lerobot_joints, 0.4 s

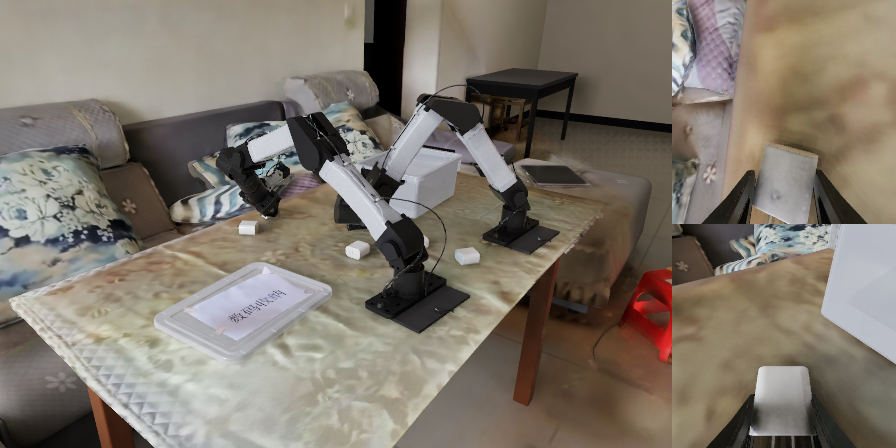R joints 56 128 73 -27 65 81, 345 8 16, 78 -46 -42, -51 -86 1, 41. L joints 3 146 121 -45 38 86, 558 151 23, 29 -60 -74, -95 -10 -29, 48. Camera -533 988 553, 64 -66 -39, -71 -70 0
{"right_j1.pos": 55.7, "right_j2.pos": 128.2, "right_j3.pos": 72.9, "right_j4.pos": -27.2, "right_j5.pos": 64.8, "right_j6.pos": 81.4, "right_grip.pos": 45, "left_j1.pos": 2.5, "left_j2.pos": 145.8, "left_j3.pos": 120.6, "left_j4.pos": -45.4, "left_j5.pos": 38.1, "left_j6.pos": 86.0, "left_grip.pos": 52}

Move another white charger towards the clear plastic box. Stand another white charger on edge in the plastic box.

{"right_j1.pos": 55.7, "right_j2.pos": 127.7, "right_j3.pos": 73.0, "right_j4.pos": -27.4, "right_j5.pos": 64.5, "right_j6.pos": 81.5, "right_grip.pos": 34, "left_j1.pos": 2.6, "left_j2.pos": 145.1, "left_j3.pos": 119.5, "left_j4.pos": -44.4, "left_j5.pos": 38.6, "left_j6.pos": 85.9, "left_grip.pos": 41}
